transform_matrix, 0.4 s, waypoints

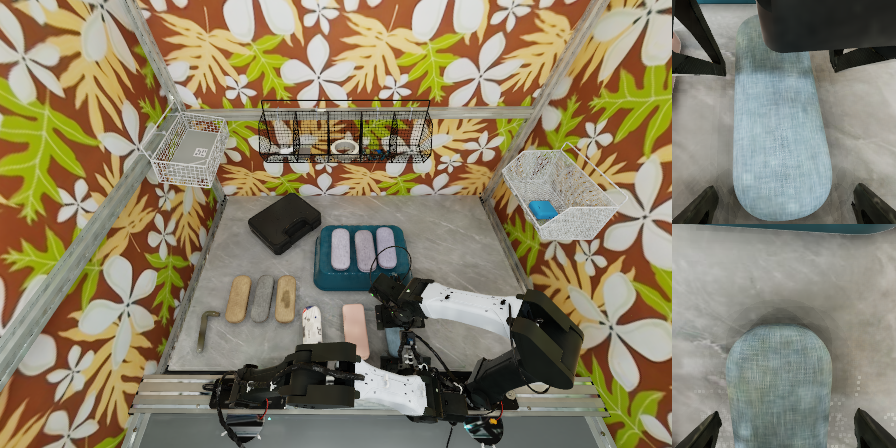R 187 -109 35, 17 -2 -99, 5 -100 2, 85. L 93 -111 28, 75 -2 -66, -2 -100 1, 83. Camera -117 63 864, 64 1 -77, 0 -100 -1
right matrix: 0.985 0.047 0.169 0.187 0.051 -0.999 -0.016 -0.109 0.168 0.024 -0.986 0.035; gripper: 0.085
left matrix: 0.658 -0.020 0.753 0.093 -0.007 -1.000 -0.021 -0.111 0.753 0.008 -0.658 0.028; gripper: 0.083

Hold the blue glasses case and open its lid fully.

right matrix: 0.985 0.054 0.164 0.186 0.053 -0.999 0.006 -0.106 0.164 0.003 -0.986 0.036; gripper: 0.087
left matrix: 0.651 -0.021 0.759 0.095 -0.017 -1.000 -0.013 -0.109 0.759 -0.005 -0.651 0.031; gripper: 0.084
